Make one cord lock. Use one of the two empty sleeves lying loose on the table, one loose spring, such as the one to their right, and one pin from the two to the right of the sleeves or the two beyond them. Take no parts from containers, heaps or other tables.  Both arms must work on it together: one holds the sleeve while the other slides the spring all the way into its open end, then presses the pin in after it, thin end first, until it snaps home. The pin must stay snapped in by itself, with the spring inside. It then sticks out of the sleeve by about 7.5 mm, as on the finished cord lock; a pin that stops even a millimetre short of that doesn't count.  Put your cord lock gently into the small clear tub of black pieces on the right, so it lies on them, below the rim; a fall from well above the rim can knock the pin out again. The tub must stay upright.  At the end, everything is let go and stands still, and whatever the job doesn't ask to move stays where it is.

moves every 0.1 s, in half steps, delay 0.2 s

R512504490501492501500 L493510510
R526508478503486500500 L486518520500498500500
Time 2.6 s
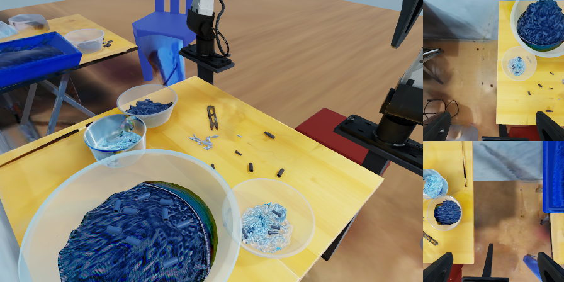C540 R434524446466589468434501575094 L554524311467589468431501573094

R550516459507472501491 L477534539501494501490
R571518443510462504491 L467536552499492504490
R590522431510452507488 L462548563496486507485
R600522427510446510492 L456556566495482509490
R604526422512444511488 L454568563495478509485
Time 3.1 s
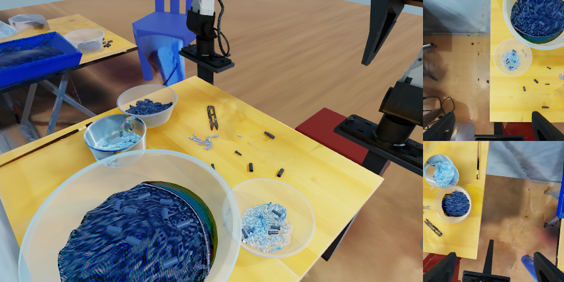C540 R445529436476591467420501560082 L549533321469591472432499574080

R600530421512444511492 L452570554496474510490
R596536420512444511488 L454576545495472511485
R591544418512446511492 L454578542495472514489
R588558413513444510488 L456582538495472514485
R587564411514442508492 L456582535495472517490
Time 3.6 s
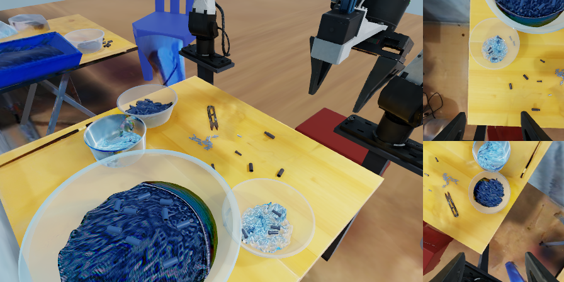C540 R469536419488593466402495519063 L541554337473593473429500570055

R585570413513440510488 L457588528495472517485
R585572413513438510491 L458598524496474516490
R584582417510436510488 L462598514496476513493
R583588419512434508492 L465592508498478514500
R577598424510434507490 L469572501496482516500
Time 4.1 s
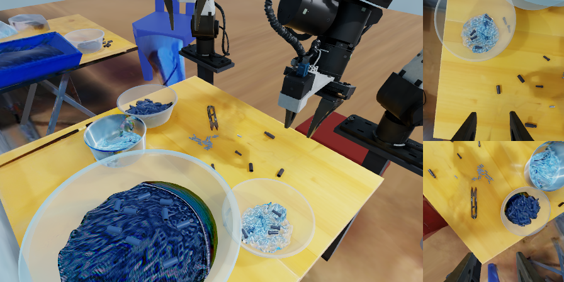C540 R489551402499597475403493478043 L537576346475593471422499562035

R576606429510432504494 L472560498496486516500
R566606439507434504500 L474544495496488513500
R560606449507434501500 L477536495496490510500
R547596465507442498500 L483522495495494509500
R538588475507448498500 L489516495494496506500
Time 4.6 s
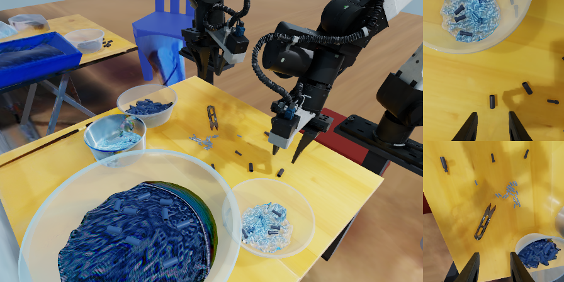C540 R501572389503599484419493442034 L534590347474592470417495556034

R528570488506458497500 L494508494494496503500
R525558494506464497500 L496504496496496502500
R523542499506472497500 L500502497
R520534502506478497500 L503502497
R519526507506484497500 L503502497
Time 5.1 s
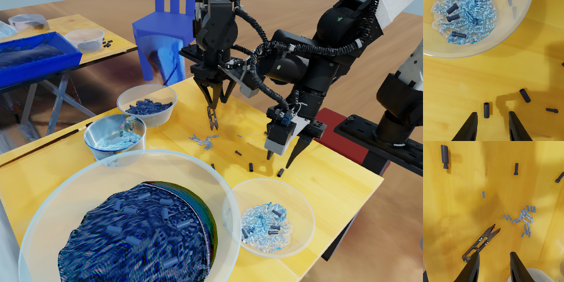C540 R504584385505599488433494426034 L532592347472591470417492555034

R517520511506488497500 L503504497
R516518512507490496500 L503504497
R517518514507492496500 L504504498
R516516512507494496500 L504502498
R514516514507494496500
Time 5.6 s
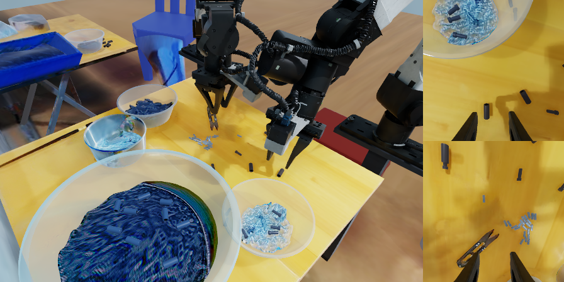C540 R505585384505599487437494423034 L532592347472591468416493554034

R513514512507494496500
R509510511506496497500
R504506507
R502502504
hold
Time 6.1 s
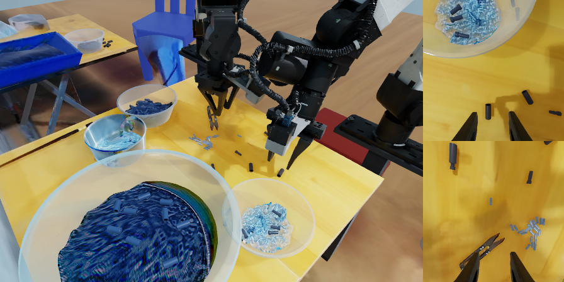C540 R507587386508599490439497421034 L533592347473591468416494554034

hold
hold
L502508504500500500488
L503516511500500500488
L507522513500500497494
L507524510500500494500
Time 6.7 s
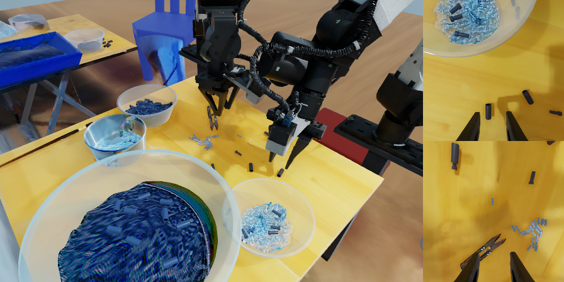C540 R507588386508599490439497421034 L533593347473591468416494554023

L504522504500498494500
L501516501
L503514500498498496500
L506514500500500494500
L508516500500500492500
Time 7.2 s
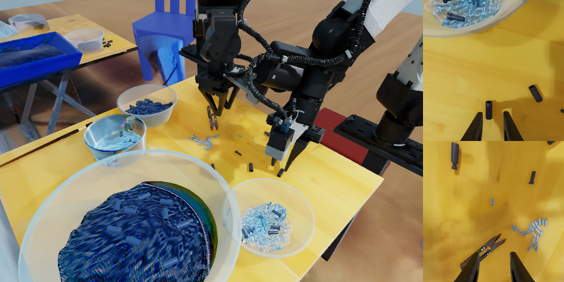C540 R507588386508599490439497421034 L534597349476592468416497554023

L508518500500500492500
L508512500500500494500
L506506500
L503502500
hold
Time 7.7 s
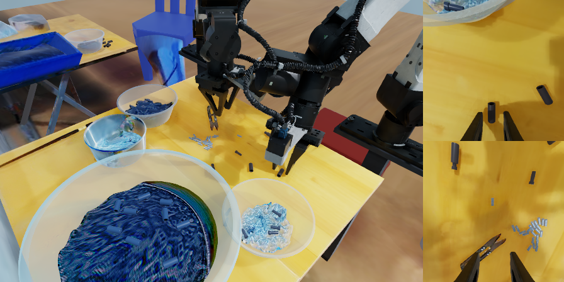C540 R507588386508599490439497421034 L535599349479593468416499554023

hold
L501502499
L500502497
L500504497500500497494
L501504499500500497494
L499502499500500497489
L499500499500500500490
L499500499500500500493
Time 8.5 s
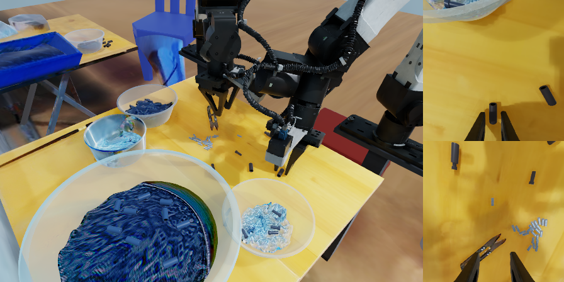C540 R507588386508599490439497421034 L536600349480592468416500554013

L499500501501500499495
L499500501501500499495
L499500501501500499495
L499500501501500499504
hold
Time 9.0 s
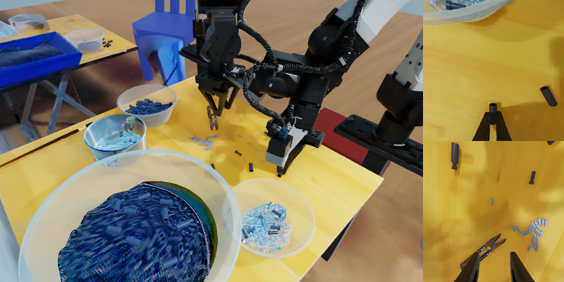C540 R507588386508599490439497421034 L536600349480592467416501554007

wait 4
L494488500502500507500
L486474500502500513500
L479454499501500523500
L470434499498500531500
L474438498499506530500
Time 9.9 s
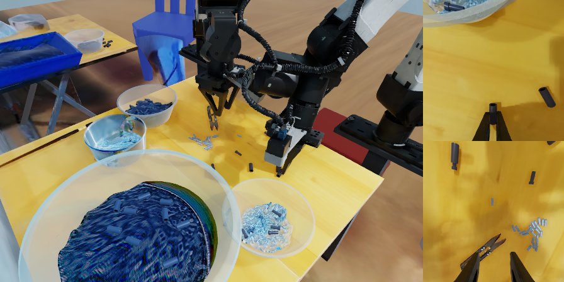C540 R507587386508599490439497421034 L535599349478592468416499554007

L487458499501512523500
L496472502503524520500
L500478500503532523500
L499474501504544531500
L490466504505554538500
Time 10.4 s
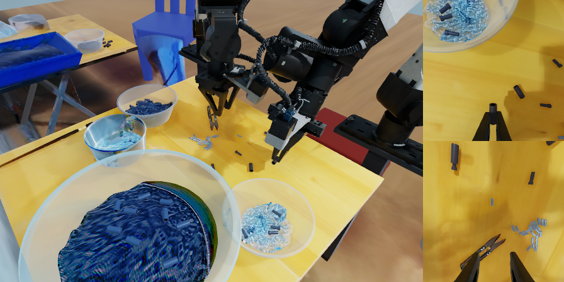C540 R507587386508599490439497421034 L533591349464589472421487559007

L483462509505560544500
L481458515504566545500
L482458519503570547500
L484456523503572549500
L488456527501574551500
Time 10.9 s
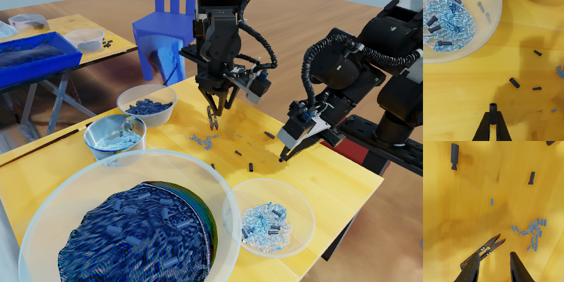C540 R507587386508599490439497421034 L535588347443582490442469575007

L492454531500576552500
R506502494 L497454533500576555500
R512504487 L504460537501576554500
R523512478500500500491 L509464539503576552500
R533522474501502501491 L512460539503576555500
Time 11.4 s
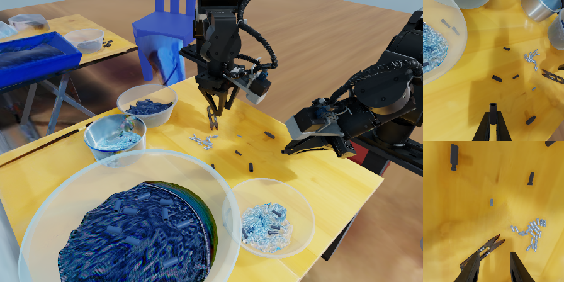C540 R507587385508599490439497421034 L536584347427566517479454586007

R533526477501502501492 L511454535501570557500
R528528477 L515456534500564555500
R518522481 L518460536503556549500
R512516481497506500500 L518462533504546545500
R508510486496504502500 L516462532505534538500
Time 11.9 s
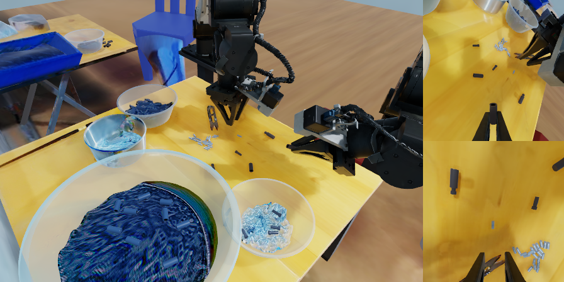C540 R513593381508599492440499420022 L539583349428549548523451584007

R505508486 L513462529505526532500
R504504487 L511464524506516525500
R503504489 L508468518509510520500
R501502490 L506470514509504514500
R503502491 L503472511510500510500
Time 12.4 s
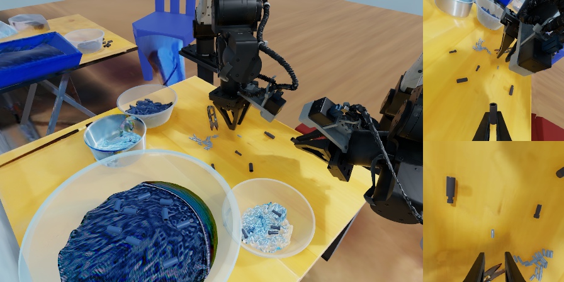C540 R514594380508599492439499421022 L541582352432540561545457578007

R503502491 L502472510510496510500
R503502491 L500474508512496508500
R501502493 L502478507511496505500
R500500494 L502484507509498503500
L502490504
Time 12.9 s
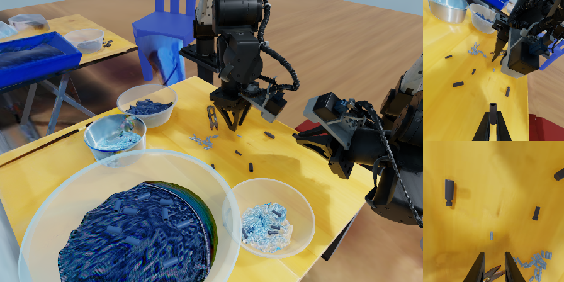C540 R514594379508599491439498421022 L541579353431536563547457577007

L500496503
hold
hold
hold
R503508503503502500492
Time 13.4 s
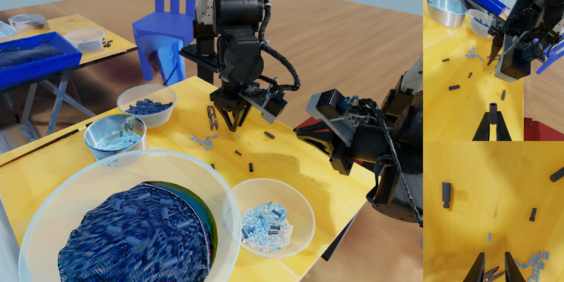C540 R514594379508599490438497421022 L541578354430534563547455576007

R504514504504502501492
R504520507
R504520507504502501500
R502520507504502501500
R499516507
R499518510507500501500
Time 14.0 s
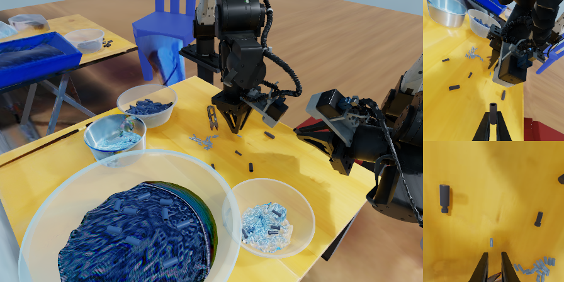C540 R515597379507599492438498422015 L541578354430534563547455576007

R499518510507500501500
R499516510507500501500
R499510507
R500504506
hold
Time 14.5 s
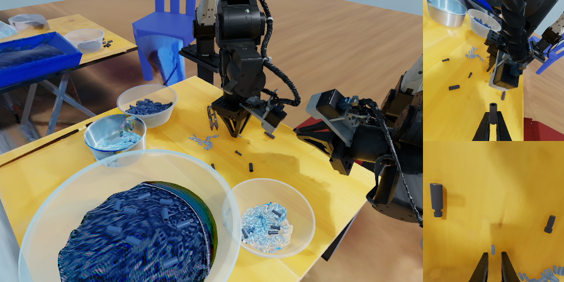C540 R515600380507600495437500422015 L541578354430534563547455576007

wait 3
R500490500499500499500
R500482497496500499500
R493480496
R486478498
R491480497
R497482500
R501488501
R500492503499500499500
R499496504
R499500507503500500500
R499500507
R499500507
R499500504
R499500504
R499500504
R500500506
R499500504
R499500504
R499500504
R497500506
R497500506
R499500504
R499500504
R499490501497500500500
R499482499494500500500
R493480499
R486478498
R493480499
R499482501
R503488503497498500500
R502492504
R500496506500500500500
R500500506
R500500506
R500500506
R500500506
R500500506
R500500506
R500500506
R500500506
R500500506
R500500506
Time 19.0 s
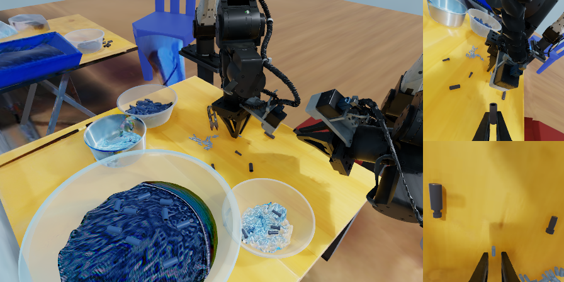C540 R515600380507600494437500422015 L541578353430534563547455576007

R500500506
R500500506
R500500506
R499500504
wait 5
R500500503503500500495
R500502503503500500495
R499502501500500500495
R499502499500500500495
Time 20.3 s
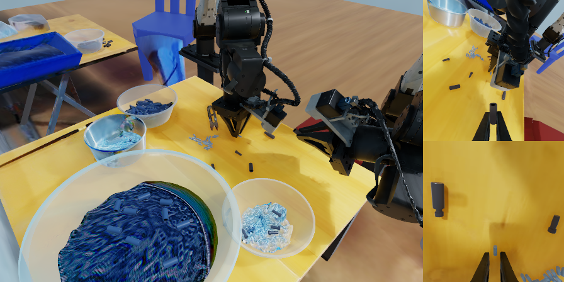C540 R515600380506600495437500422010 L541578353430534563547455576007

R499502499500500500495
R499502499500500500495
hold
hold
R500488494496500499500
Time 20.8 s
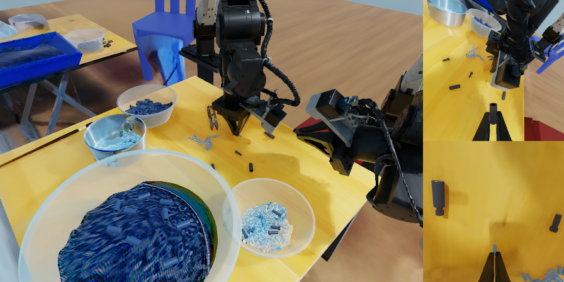C540 R515600381506600495437500422002 L541578353430534563547455576007

R500476492493500499507
R501456487489500497500
R501436482483500498500
R502430480479496502500
R502430477478492506500
R504432476475482518500
R506436476475474526500
R510426466471466536500
R510414454467462543500
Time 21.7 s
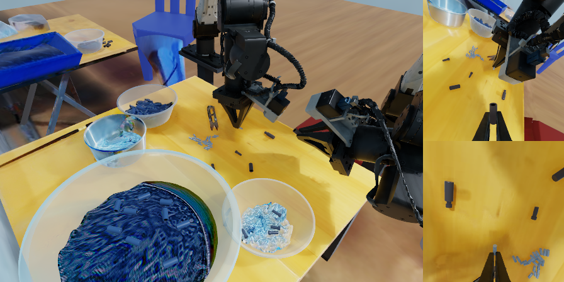C540 R515593380501599488442491419002 L541578353430534563547455576007

R511406439460458548500
R512398426456458549500
R513396419455458551500
R517396409453458549500
R523400406452458548500
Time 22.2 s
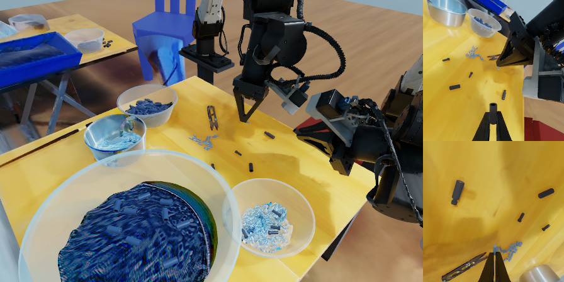C540 R519586376478594476470470409002 L541578353430534563547455576007

R527406402450456549500
R536418401450456549500
R543424400450458549500
R547440407453460546500
R547458415456464544500
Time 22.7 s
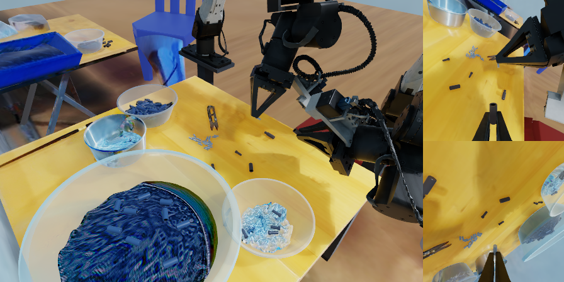C540 R524577366463579451509450414002 L541578353430534563547455576007

R541480431463470539500
R537494444468476536500
R531494453471482528500
R529488458472486521500
R523482464473490513500
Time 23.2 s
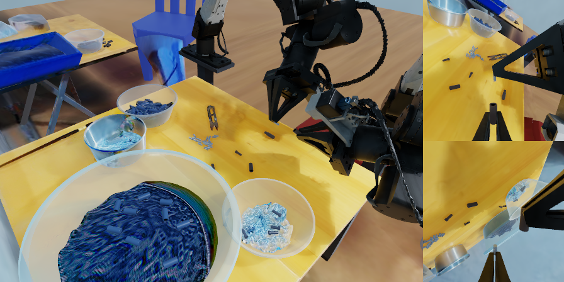C540 R530576359460562433539445426002 L541578353430534563547455576007

R519482466475492509500
R515484470479496505500
R515482473482498502500
R513482474483500500500
R514484477484500499500
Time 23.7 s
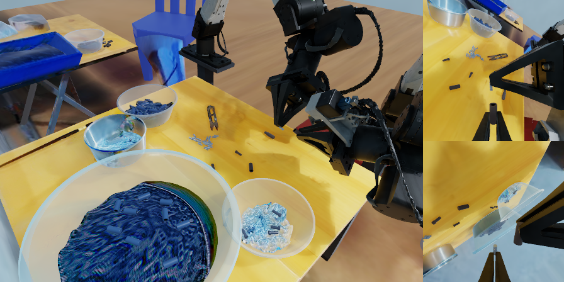C540 R532576357460556427547444431002 L541578353430534563547455576007

R512486478484500499500
R512486478484502499500
R511488480487502499500
R508490486490502499500
R507486487491500497500
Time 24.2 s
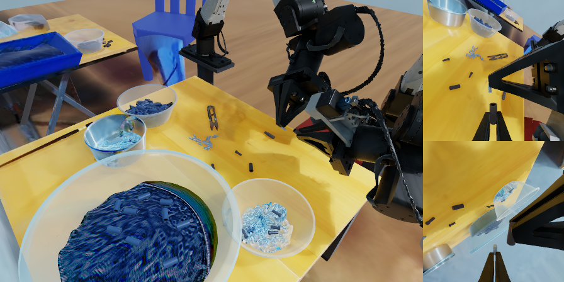C540 R533576356459553426547443433002 L541578353430534563547455576007

R505482489493500496500
R505484491494500497500
R503488494
R501490496
R503492497
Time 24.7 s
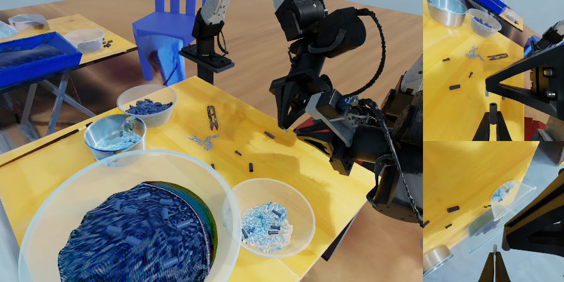C540 R533575354459551424547441435002 L541578353430534563547455576007

R501494499
R500496500
hold
hold
hold
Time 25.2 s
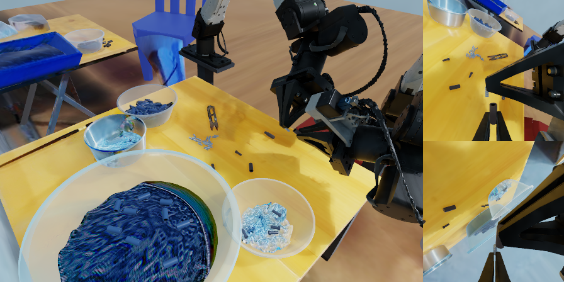C540 R533574354459551424547440435002 L541578353430534563547455576007

L494502497
L489504497
L484506493
L486504495
L487502496
L490500496
L491500497
L491500497
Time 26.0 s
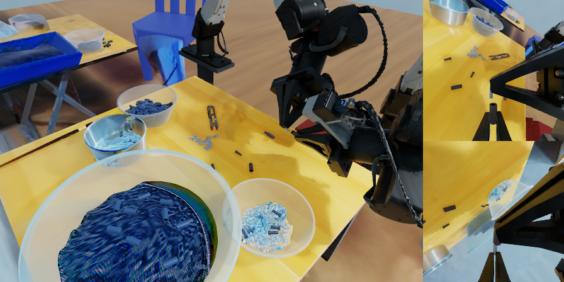C540 R533574354459551424547440435002 L540579353430535563546454576007

L491500497
L494498497
L496498496
L496498496
L497498497
